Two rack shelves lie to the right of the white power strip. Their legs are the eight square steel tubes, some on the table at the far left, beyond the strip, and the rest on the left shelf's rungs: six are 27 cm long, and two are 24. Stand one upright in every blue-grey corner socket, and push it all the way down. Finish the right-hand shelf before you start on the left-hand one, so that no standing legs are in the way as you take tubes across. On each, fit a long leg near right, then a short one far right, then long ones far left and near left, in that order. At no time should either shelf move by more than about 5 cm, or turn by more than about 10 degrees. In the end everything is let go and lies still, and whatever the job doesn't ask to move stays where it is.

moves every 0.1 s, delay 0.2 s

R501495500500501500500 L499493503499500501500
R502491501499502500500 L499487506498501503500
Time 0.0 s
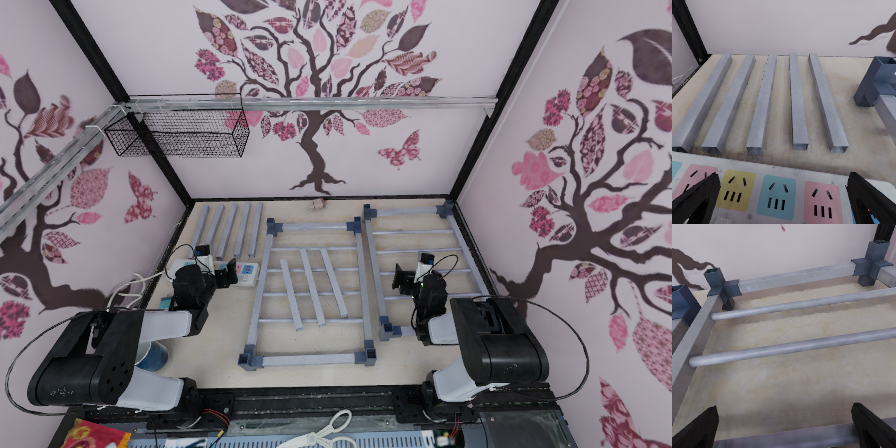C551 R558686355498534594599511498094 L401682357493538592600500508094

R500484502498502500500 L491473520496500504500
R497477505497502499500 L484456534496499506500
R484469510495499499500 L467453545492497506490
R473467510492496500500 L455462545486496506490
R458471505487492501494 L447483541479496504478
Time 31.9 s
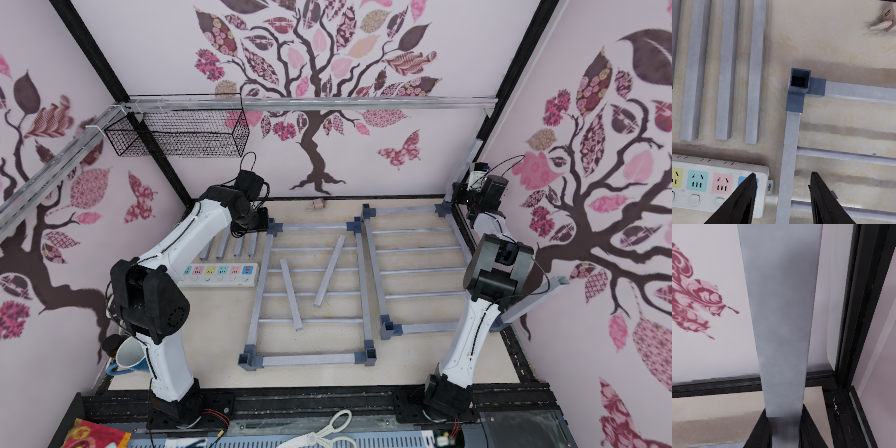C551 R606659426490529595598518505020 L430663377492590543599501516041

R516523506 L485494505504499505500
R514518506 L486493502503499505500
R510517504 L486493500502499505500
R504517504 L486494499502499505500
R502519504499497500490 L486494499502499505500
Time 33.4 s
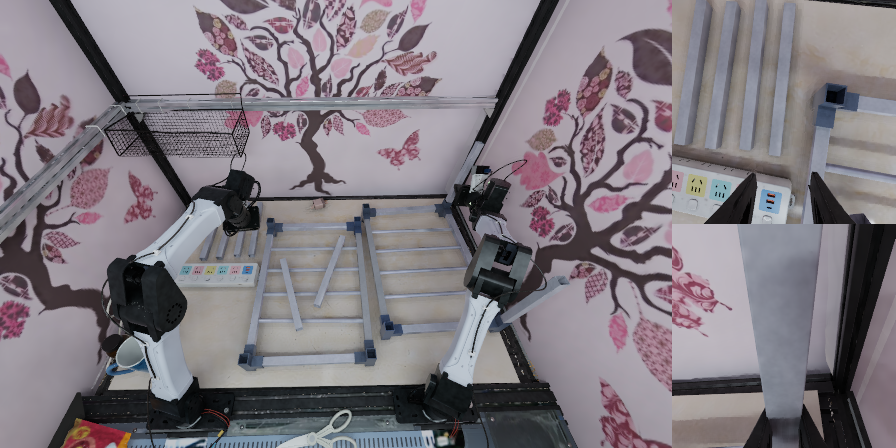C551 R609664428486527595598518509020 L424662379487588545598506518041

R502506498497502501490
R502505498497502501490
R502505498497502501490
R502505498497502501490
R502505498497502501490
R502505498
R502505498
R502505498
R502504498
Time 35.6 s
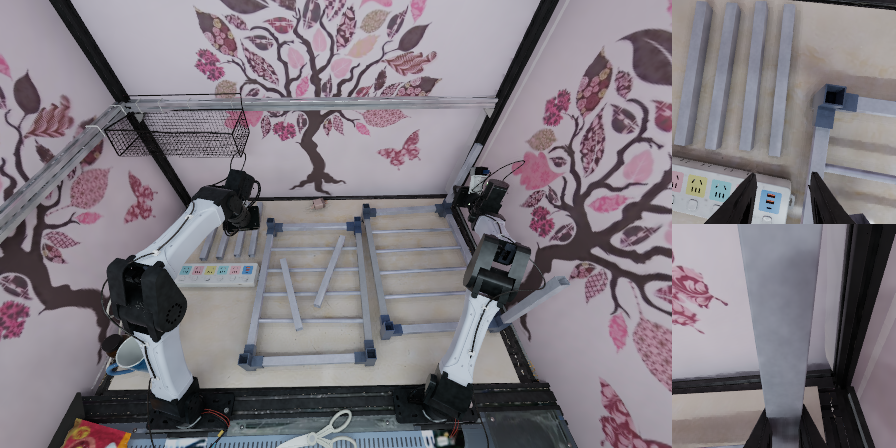C551 R609665428487529595598519507020 L424662379487588545598506518041

R501503499
R501502499
R500503499
R500503499
R500503503
R500505507
R500505508500499500490
R499505510
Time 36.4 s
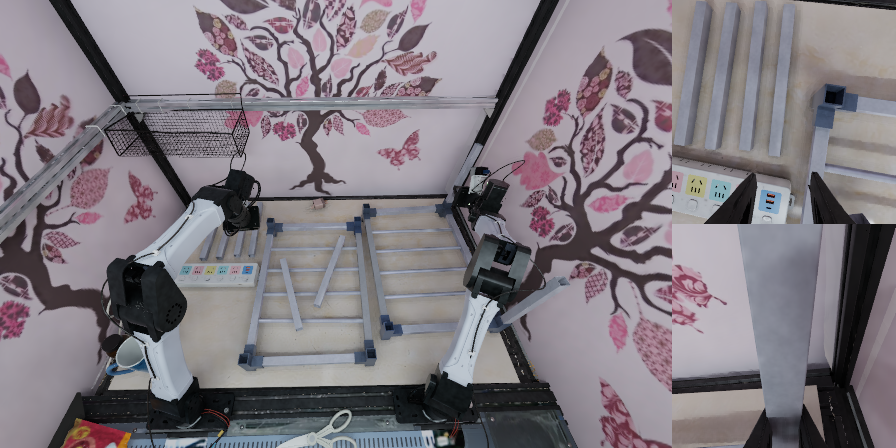C551 R609665428488530595598519507020 L424662379487588545598506517041

R498506509503499498490
R498506508505499497490
R495506505509499494490
R493506503512499491490
R490506501514499488490
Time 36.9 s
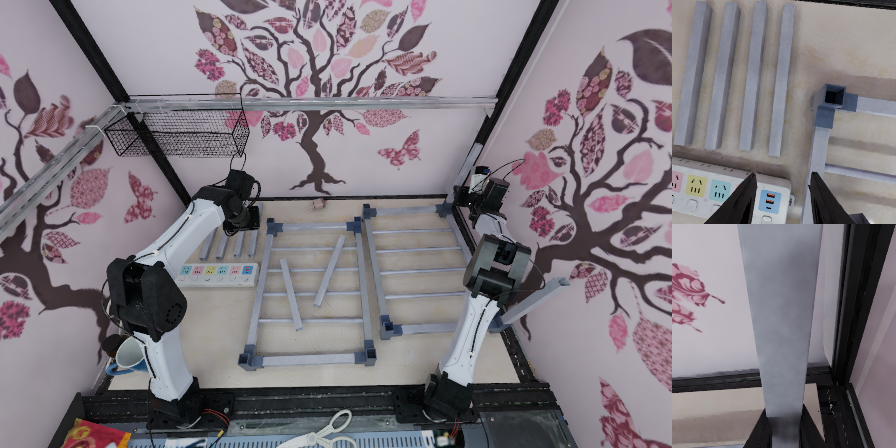C551 R609665428488530594598519507020 L424662379487588545598506517041

R488505500514500487490
R487506499514499487490
R487505499514499487490
R487504501511498490490
R487501503510498493490
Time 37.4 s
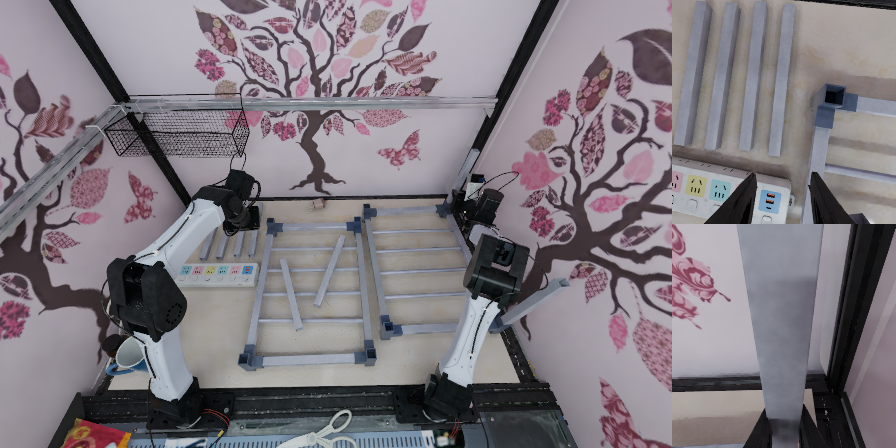C551 R608669425492520598600507507020 L424662379487588545598506517041

R488503505508498495490
R488507506506498497490
R489507507505497498490
R489507507504497498490
R489507507504497498490
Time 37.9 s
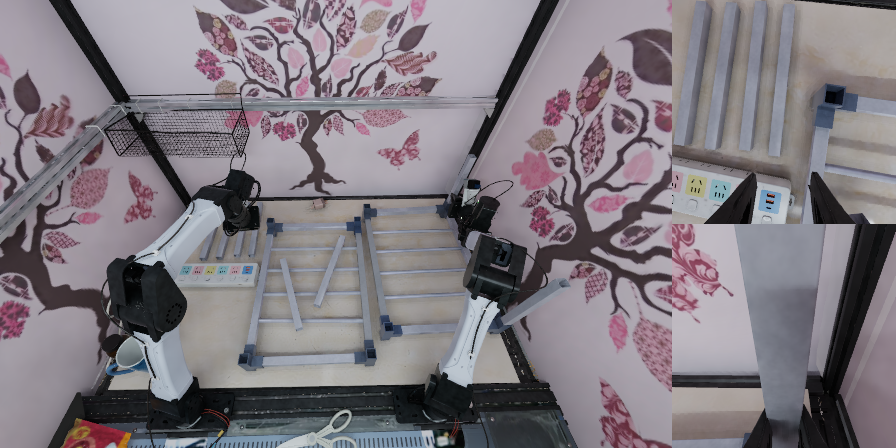C551 R607669424493515599600502507020 L424662379487588545598506517041

R489507507504497498490
R489507507504497498490
R489507507504497498490
R490506507503498499490
R490507506503498499490
R490506506503498499490
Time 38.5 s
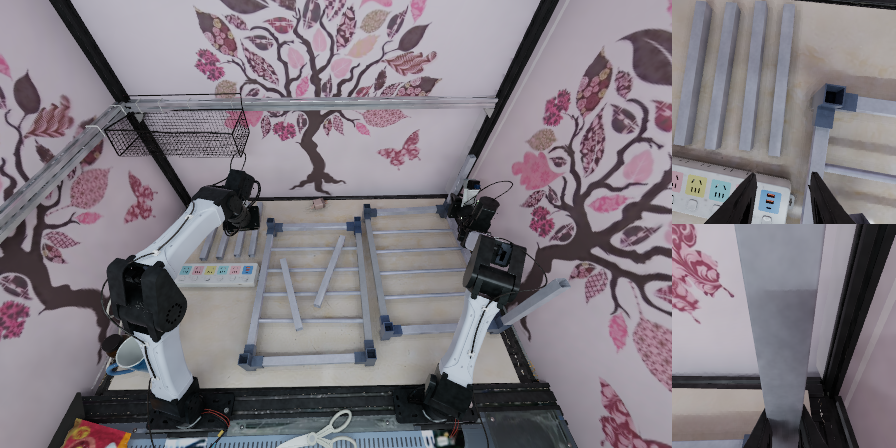C551 R607669424493514599600501507020 L424662379487588545598506517041

R492506505503498499490
R492507505
R492506505
R493506504
R493506504
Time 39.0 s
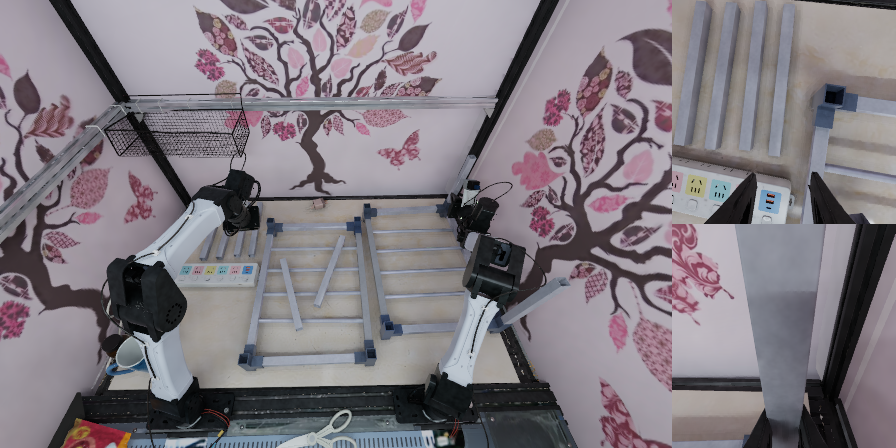C551 R607669425493511599600501507020 L424662379487588545598506517041

R493506503
R493506503
R493506503
R493507503
R493506503
R493507503
R493506503
R493506503
R495503502500499500539
R497501502500499500539
R496495501500499500530
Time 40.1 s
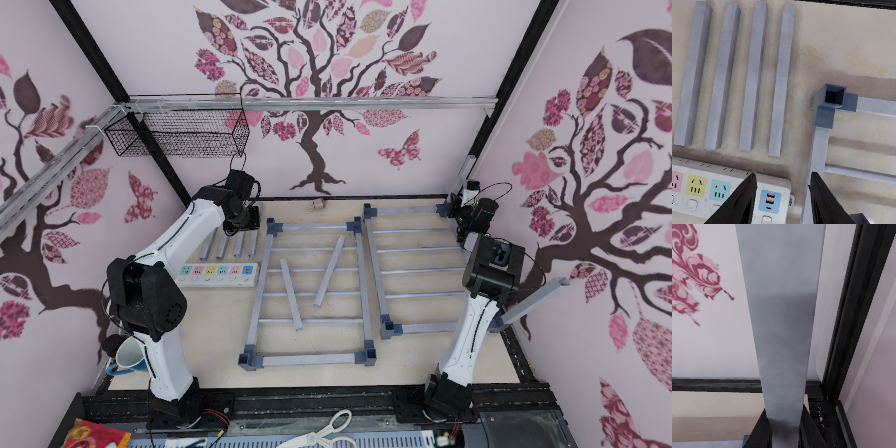C551 R607670425494512599600500506027 L424662379487588545598506517041

R493465503507497498500
R493433502511497499500
R494423499509499502500
R491420485501502510500
R487415475496505516500
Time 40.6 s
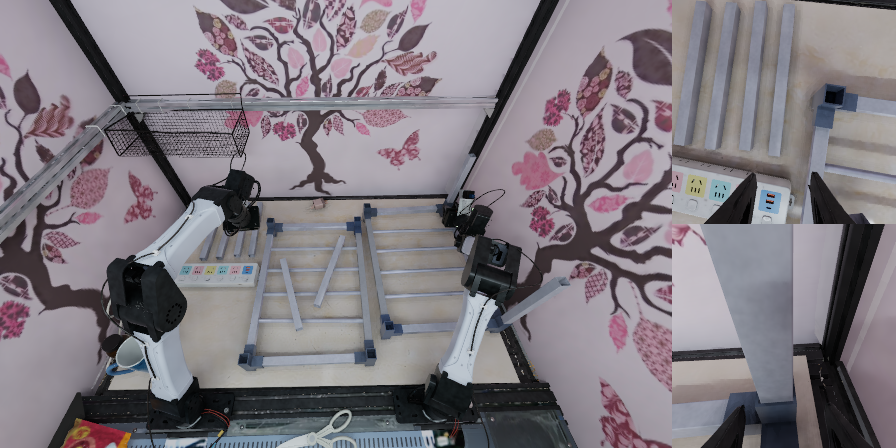C551 R608685422497528596600506501057 L424662379487588545598506517041

R470418463489506523500
R455426456484507527500
R432442453479505529500
R412457453475503530500
R397464457475500527500
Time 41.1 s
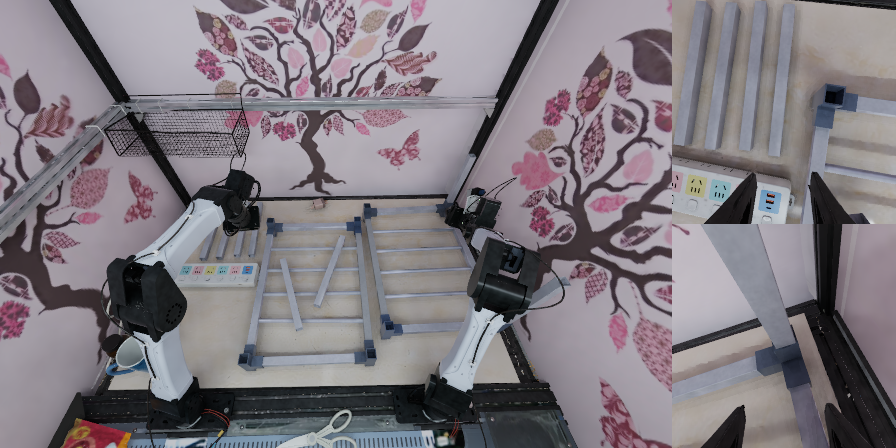C551 R601676404498557582594530482057 L424662379487588545598506517041

R395465458476499525500
R398461459478499521500
R402455462481499517500
R404447466485499514500
R403444467488498512500
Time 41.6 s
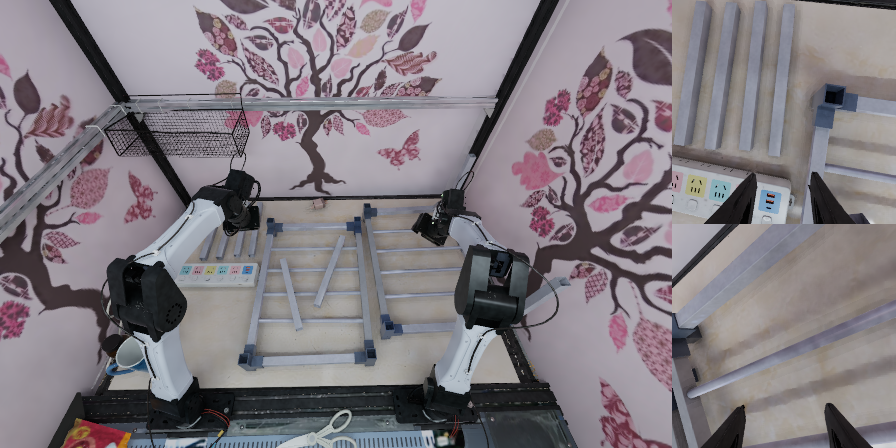C551 R562681383479587544585539464057 L424662379487588545598506517041

R403445465490497509500
R404447463491496508505
R404450462492496506505
R405454461493496505500
R406463461494496503500
